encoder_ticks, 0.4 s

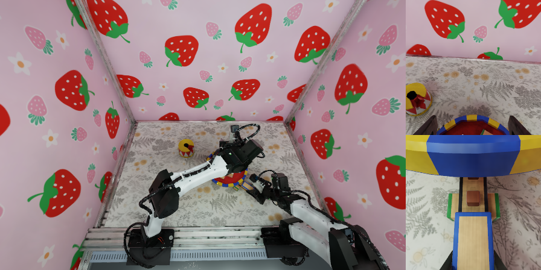R joints 10 58 11 -3 -30 -31, 212 -180 47, 46 59 -67, 79 -62 -1, 31. L joints -61 113 104 -37 -58 -40, 358 -55 285, 92 7 -38, 8 -100 0, 69. Camera -114 86 904, 63 -2 -78, -2 -100 2
2159,2706,2172,2011,1707,1698,31,1358,3329,3233,1629,1393,1592,69

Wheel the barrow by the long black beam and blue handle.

2190,2693,2229,1969,1732,1713,0,1346,3356,3456,1413,1384,1572,76
